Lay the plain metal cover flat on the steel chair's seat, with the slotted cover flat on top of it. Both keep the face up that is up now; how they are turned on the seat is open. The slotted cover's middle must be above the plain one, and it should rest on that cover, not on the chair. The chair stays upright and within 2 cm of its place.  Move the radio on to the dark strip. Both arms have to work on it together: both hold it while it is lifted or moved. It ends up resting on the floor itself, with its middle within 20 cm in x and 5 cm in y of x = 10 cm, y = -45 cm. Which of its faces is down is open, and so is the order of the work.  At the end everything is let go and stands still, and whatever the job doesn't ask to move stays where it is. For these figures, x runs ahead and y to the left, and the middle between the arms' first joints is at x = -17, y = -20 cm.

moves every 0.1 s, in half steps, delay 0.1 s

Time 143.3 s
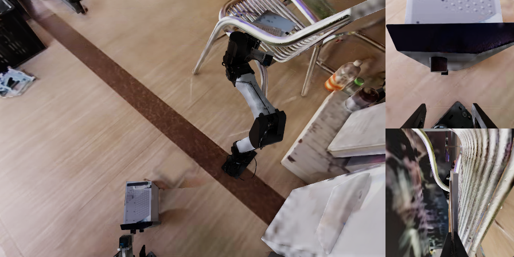C564 R576641424574499568501600500005 L453708229496581558600499508058

R500502498498502500506
R502502496
R502500496
R502498496
hold
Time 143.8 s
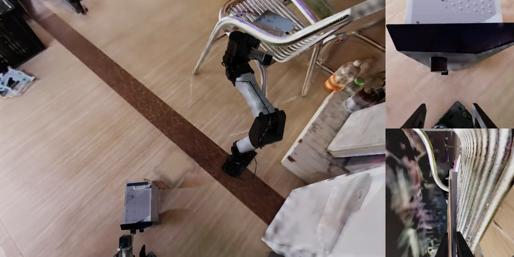C564 R576642424574500568501600499011 L453708229496581558600499508058

R500498496502500502518
R502498496502500502518
R502496496502500502511
hold
hold
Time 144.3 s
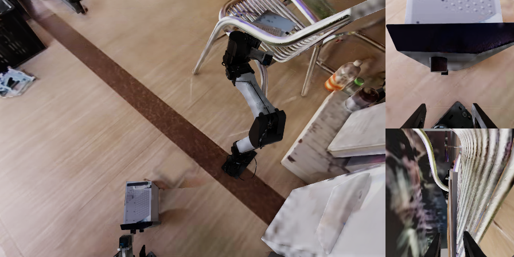C564 R576642424574500568501600499029 L453708229496581558600499508058

hold
hold
hold
hold
hold
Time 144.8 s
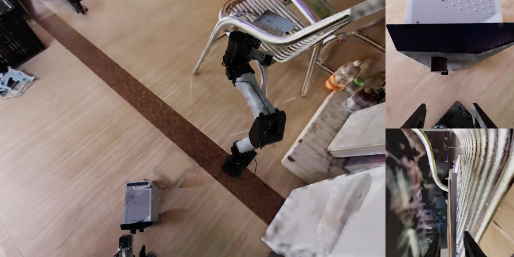C564 R576642424574501568501600498029 L453708229496581558600499508058

hold
R494498495
R491498493
R483498484
R476500476
R464504473
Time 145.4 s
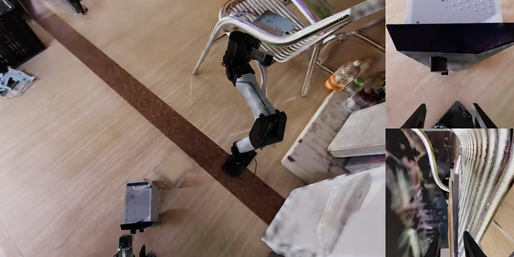C564 R575641423573500568500600499029 L453708229496581558600499508058

R462508473
R475516482496506498500
R477520486496506498500
R477518488496506498500
R473514490496504498500
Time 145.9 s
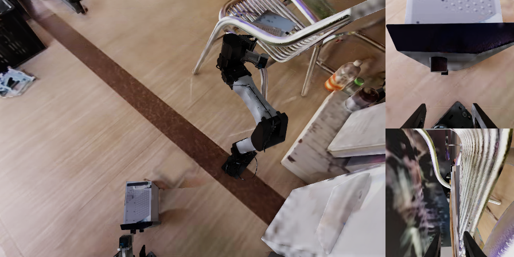C564 R568640419573499569500600501029 L453708229496581558600499508058

R481512492496504498500
R484512495496506498500
R482512496498506498500
R478512498
R480512500
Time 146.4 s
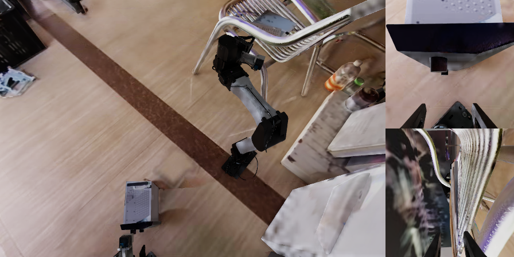C564 R565640417573499568500600501029 L453708229496581558600499508058

R482514502494504497500
R482516504494504495500
R483514507494502495500
R487512507
R490512505494502497500
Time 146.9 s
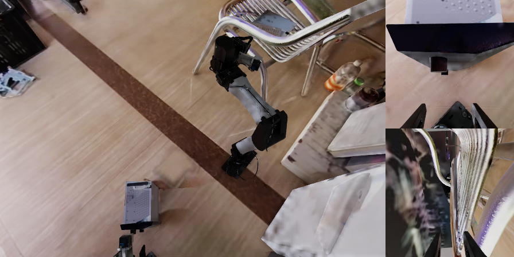C564 R563640417573499568500600502029 L453708229496581558600499508058

R491514507494502497500
R491512507494502497500
R492510505
R496506502
hold
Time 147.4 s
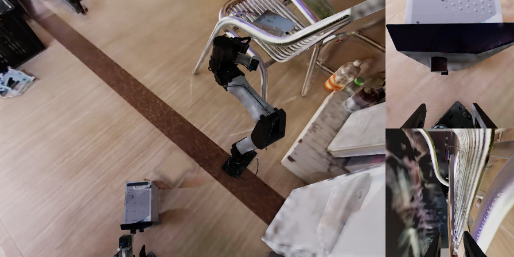C564 R562642418574500567501600499029 L453708229496581558600499508058

hold
hold
hold
hold
hold
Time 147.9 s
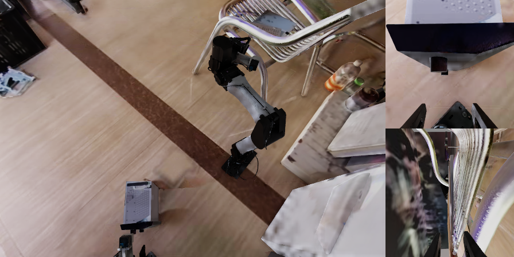C564 R562641417574500567501600499029 L453708229496581558600499508058

R500500500500500500485
R500500500500500500485
R500500500500500500476
R500500500500500500484
hold
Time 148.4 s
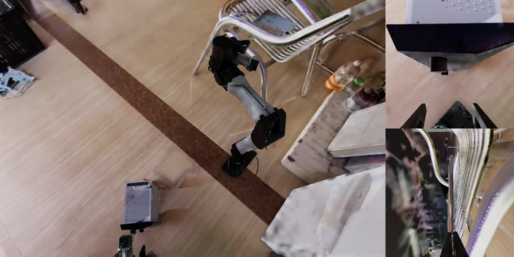C564 R562642417574500567501600499002 L453708229496581558600499508058

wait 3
R509500509
R517500518
R524500524
R525502530
R523504534
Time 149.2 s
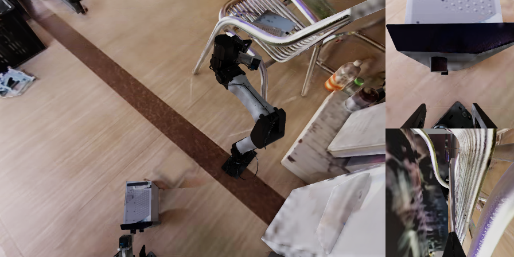C564 R565641418575500566501600499000 L453708229496581558600499508058

R521504536
R512502529500494500500
R510502527502494500500
R508500527502494500500
R512500527
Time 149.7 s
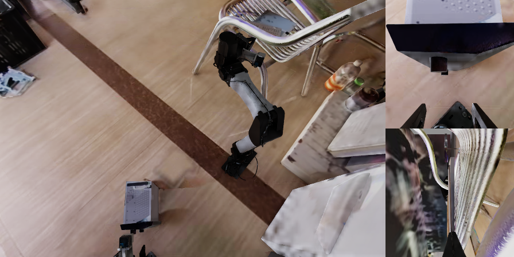C564 R569642422575500566501600499000 L453708229496581558600499508058

R508500523
R508498521
R508498519
R512498521
R512500523
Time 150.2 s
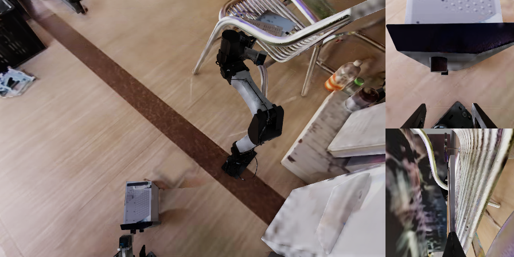C564 R571642425575500566501600499000 L453708229496581558600499508058

R506498521
R503498516
R499498512
R499498510
R501498510
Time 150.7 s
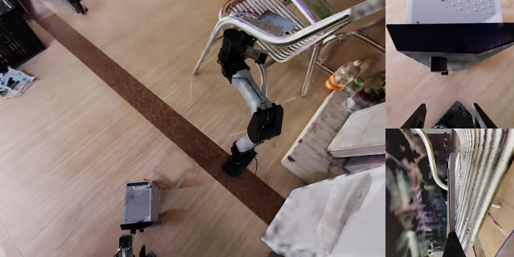C564 R572642426575501566501600498000 L453708229496581558600499508058

R501498510
R499498508
R499500506
hold
hold
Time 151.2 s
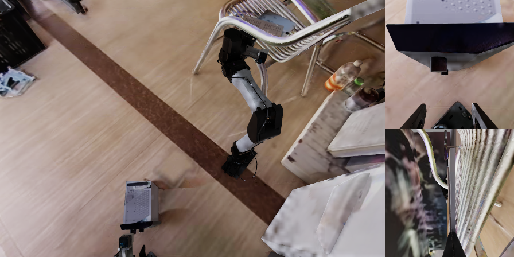C564 R572642428574500567500600499000 L453708229496581558600499508058

hold
hold
R484500480500498500500
R465500463500496500500
R453500444500494500500
R448498429500494500500
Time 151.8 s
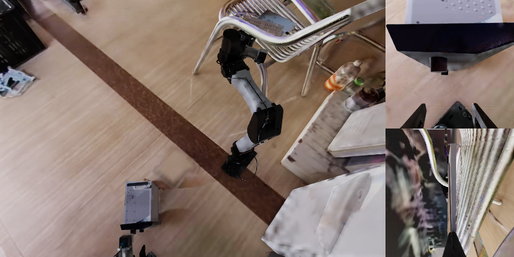C564 R569642427572500569501600499000 L453708229496581558600499508058

R455494418498494500500
R458494412494492501500
R472502431492494499500
R476502432490492501500
R478504436490490501500
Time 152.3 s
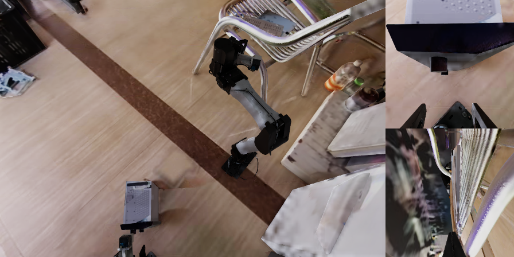C564 R558638414565500576499600501000 L453708229496581558600499508058

R474502433490488501500
R489496447494494501500
R496496451496498502500
R496498457496498502500
R492500457496496500500
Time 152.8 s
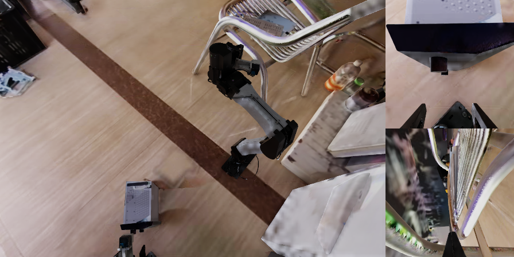C564 R552637406557504582498600496000 L453708229496581558600499508058

R498496460498498502500
R503496462498500502500
R505494466500500502500
R505498466
R503498468498500500500
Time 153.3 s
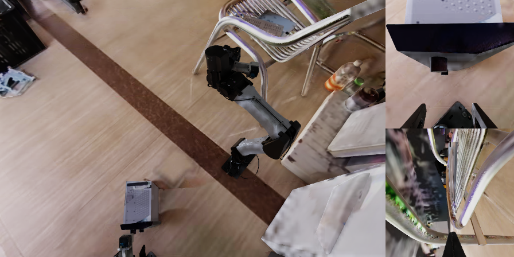C564 R549636402553506585498600494000 L453708229496581558600499508058

R505496468
R508496473
R510502479
R511504485
R511500485
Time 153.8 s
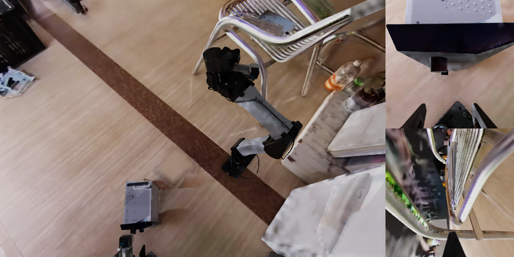C564 R548636399551508586497600493000 L453708229496581558600499508058

R509498487
R509498487
R509498489
R507498491
R507498493
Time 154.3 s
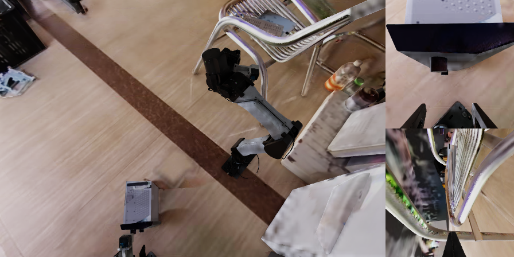C564 R548636398552507585498600493000 L453708229496581558600499508058

R504498496
hold
hold
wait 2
R477506486497484494500
R454510472493468489500
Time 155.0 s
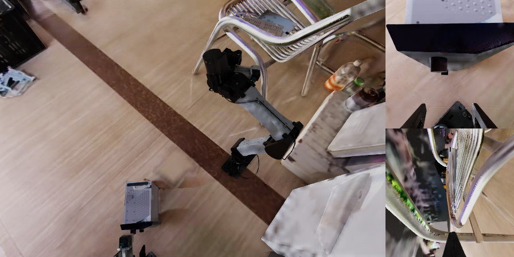C564 R549635397553506585497600494000 L453708229496581558600499508058

R439514461491456485500
R435514458489454483500
R429522466486452479500
R422528471484450475500
R428536480487452469514
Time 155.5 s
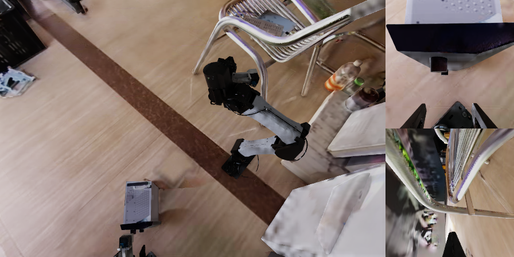C564 R537636387526507596506599491000 L453708229496581558600499508058

R433538484489452467507
R441532489493452467508
R440522493495450467500
R440522497497448466510
R436522498499448466506
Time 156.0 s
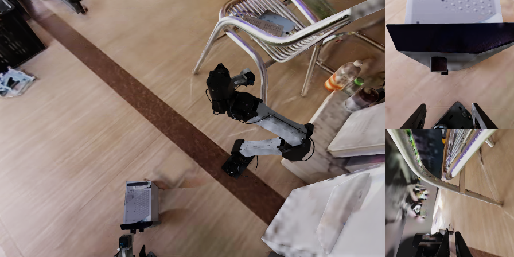C564 R529642384502509600528596491012 L453708229496581558600499508058

R434526500501446464510
R432524500501446466507
R434524500501446466510
R434522498501444466507
R434526496503444466510
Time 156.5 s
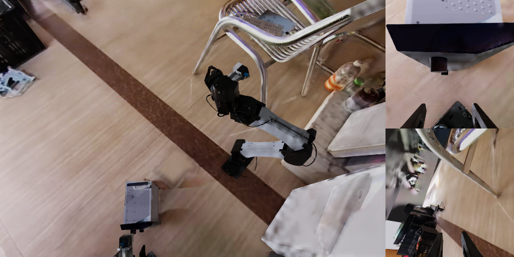C564 R521647384476513596548588500028 L453708229496581558600499508058

R432528494503442468507
R432528492503442468510
R432526492503442468507
R433526488501442468510
R433528486501440468507
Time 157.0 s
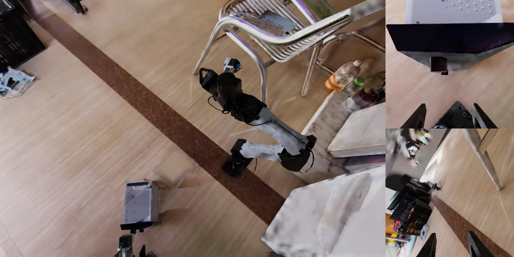C564 R515651383456519588561578514042 L453708229496581558600499508058

R435526482501440468510
R437520480503440470507
R442512473504440472510
R444512469506442474506
R445510461514442481500
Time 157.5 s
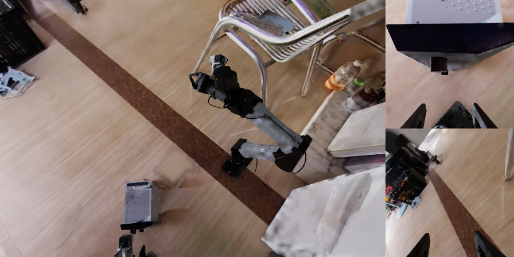C564 R506659382438534571570565531057 L453708229496581558600499508058

R444512457521440488500
R446516453527440492500
R446520451529442494500
R446510447530442499500
R449498445534442503500
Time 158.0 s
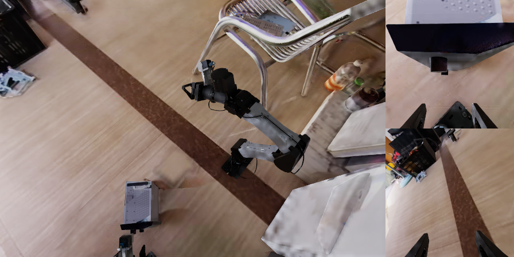C564 R499666375423537551563554556059 L453708229496581558600499508058

R449498443534442503500
R449500439534440503500
R447502437534440503500
R449506437534440503500
R449510437532440503500
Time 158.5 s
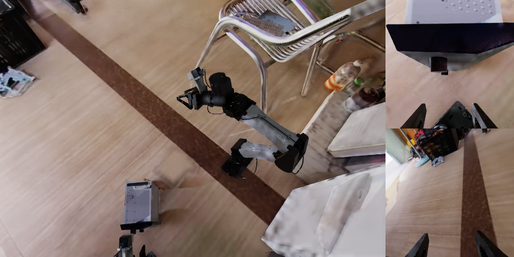C564 R491670366410534529541540582059 L453708229496581558600499508058

R449512437532440503500
R451514436530440503500
R453514436530440503500
R455514436530440503500
R457516436530440503500
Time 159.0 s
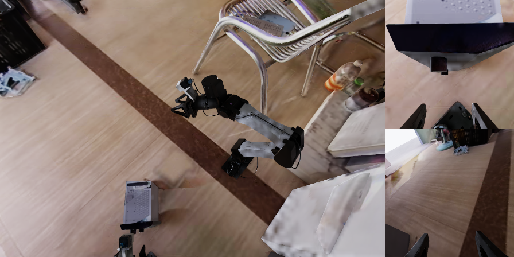C564 R484674357406535507517527595059 L453708229496581558600499508058

R460516434530440503500
R460512434530440503500
R462506434530440505500
R462504434530440505500
R466506435528440504500
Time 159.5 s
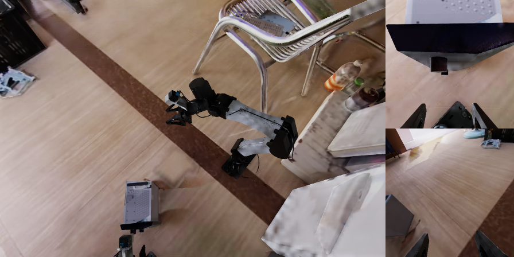C564 R477681348410540482486512598059 L453708229496581558600499508058

R468510433526440502500
R470514435524440502500
R472516433524442500500
R472518433522442500500
R474520433522442500500
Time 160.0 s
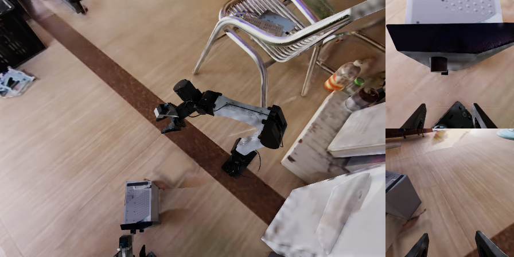C564 R470685338421548462456497590059 L453708229496581558600499508058

R474522435520442498500
R476524436518442498500
R478524436518442496500
R482526436516444495500
R482528436516444495500
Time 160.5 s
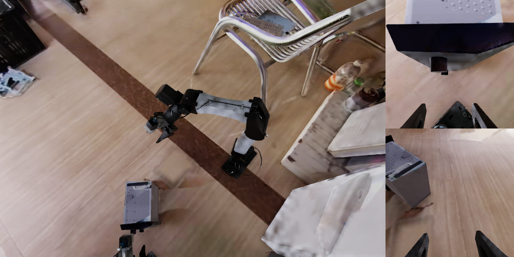C564 R462689328438558448429486569059 L453708229496581558600499508058

R483530438517446493500
R483534442519446492500
R485536444519448490500
R487538447519448490500
R489540447519448488500
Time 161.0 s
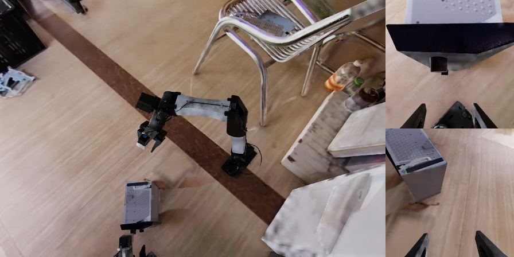C564 R455693318458568440411480540059 L453708229496581558600499508058

R489542447519450486500
R493542447519450486500
R497546448520450484500
R502546450520450482500
R512550453512464481500
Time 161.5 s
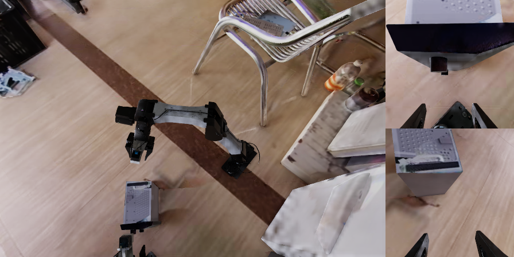C564 R446699307479579443403476504059 L453708229496581558600499508058

R524552458506478480500
R531548465500488482500
R521540470497494488500
R512530473495496492500
R506518474494498497500
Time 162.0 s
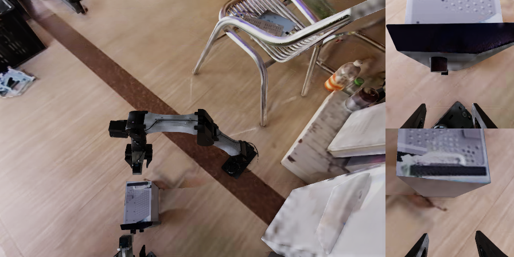C564 R448707302490583446402484493059 L453708229496581558600499508058

R504508476494500499500
R506506476494500497500
R504498476494500499500
R506496476494500499500
R508496481492502497500
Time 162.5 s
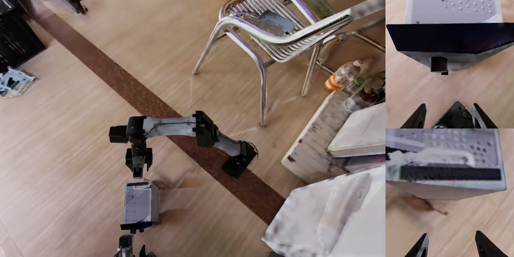C564 R448711299491584446402484491059 L453708229496581558600499508058

R509492485492502497500
R509486489492502497500
R509486489492502497500
R511486489492502497500
R511486489492502497500
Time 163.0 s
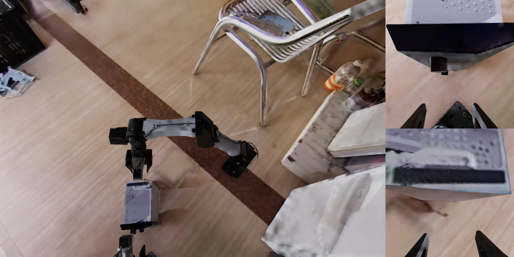C564 R447712298491584446402484491059 L453708229496581558600499508058

R511486489494500497500
R507488489494500499500
R505492490494500497500
R505496492
R504498496
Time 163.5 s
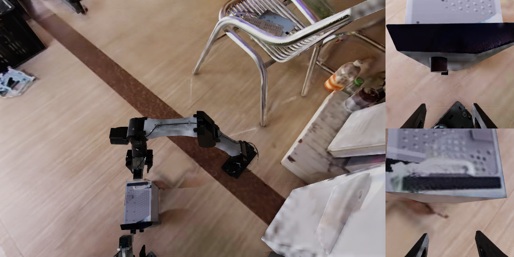C564 R448710297491583445402484493059 L453708229496581558600499508058

hold
hold
hold
hold
hold
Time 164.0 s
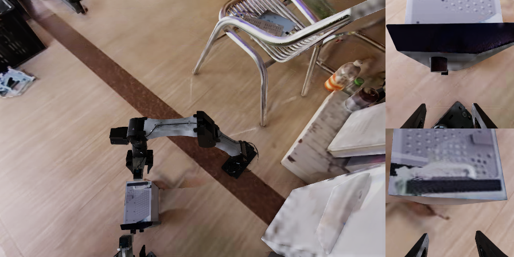C564 R449710297492582444401485493059 L453708229496581558600499508058

hold
R493512489 L495510516
R488524479 L489518529
R485532471 L488526541500504500495
R483540468 L504522549502520498495
R484536480 L516512542504526496500
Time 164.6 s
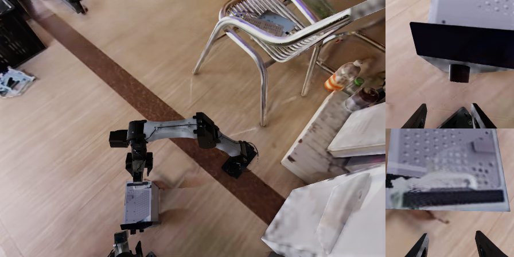C564 R449711293492582443402485492059 L448712232489582556598500518054

R485530487 L520506542504526498500
R489528489 L519504540504522498500
R491528485 L513504537502516498500
R494528481 L509504535502510498500
R493524487 L510500527504508498500
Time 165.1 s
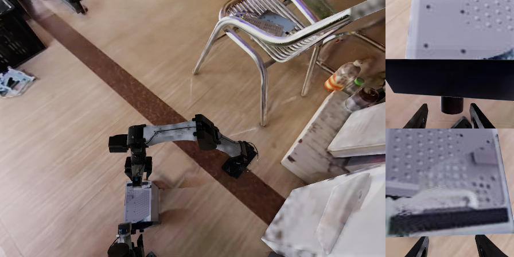C564 R448712290491582443402484492059 L449713238494582557599500511054

R493524489 L510500525504508498500
R493524487 L508500525502506498500
R493522487 L506500525502506498500
R496522482 L504498528504504498500
R496522476 L501492534508502499500
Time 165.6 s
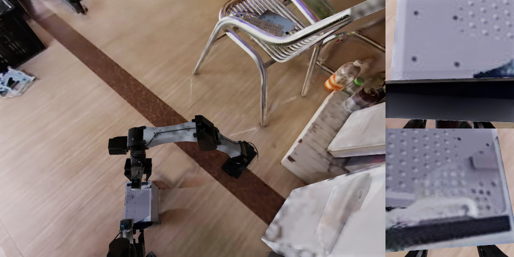C564 R448713288491582443401485494059 L450714239496584554600500508054

R496520476 L501490534510502499500
R496518476 L501488534512500499500
R498516476 L499486534514500499500
R498514476 L497484534514498499500
R498514476498494502500 L499484534514498499500
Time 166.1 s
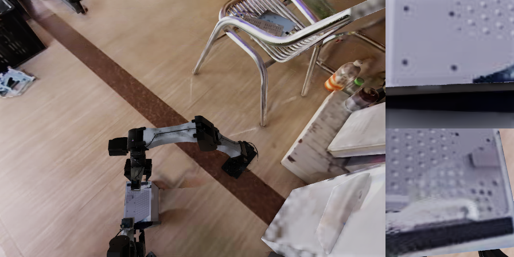C564 R447714288491583445401486495059 L450715240497585552600499506054

R498514476498494502500 L497484534514498501500
R500514478498494502500 L497484532516498501500
R502510478496494502500 L497482532516498501500
R504506478496494500500 L495482532516498501500
R504502480494494499500 L495482530516498501500
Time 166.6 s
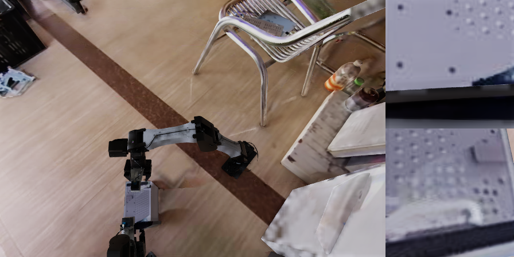C564 R447715288490584446401485496059 L451715240498586552600499506054

R506498480494494499500 L497482530516498501500
R506498480494494499500 L497482530516498501500
R506498480494494499500 L497482530516498501500
R506498480494494499500 L495482530516498501500
R506498480494494499500 L495482530516498501500
R506498480494494499500 L497482530516498501500
R506498480494494499500 L497482530516498501500
R506498480494494499500 L495482530516498501500
R504498480494496501500 L499478538520500502500
R502496482494498503500 L500474546524504502500
R503496486494500503500 L503470556528508502500
R507488491494502503500 L506466567532510501500
R514480499493506505500 L511458581538514501500
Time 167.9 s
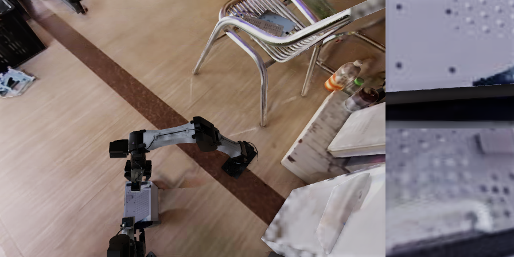C564 R446718288489584447401484497059 L451715240498586552600499505054

R519478508493508505500 L518452596546518500500
R528476519494510503500 L522442612554524499500
R532474523492512501500 L527432625560528497500
R538472529490516501500 L532426633567532496500
R543472534488518501500 L538420640571534494500
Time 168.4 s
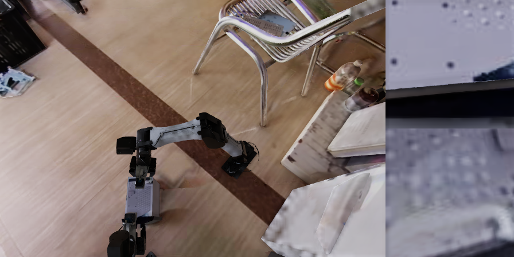C564 R450719294483585450402482503059 L451717246499583556600501499054

R531468517486512503500 L536418622567530494500
R529468515486512503500 L538412620567530492500
R531468517486512503500 L538408620569532492500
R526468506484508505500 L537408610565528492500
R527464510484510505500 L540404616569532490500
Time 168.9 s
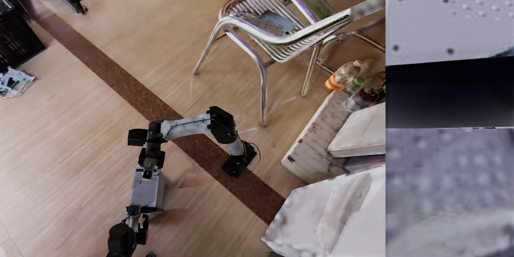C564 R459719304480587454402484514059 L453718256507575565599501489054

R531466513482512504500 L542402616569534490500
R524466502482508504500 L539400606567530490500
R526466504482510504500 L541398608569532490500
R526466506481510506500 L543396608571534490500
R520464496479506508500 L540394598565532492500
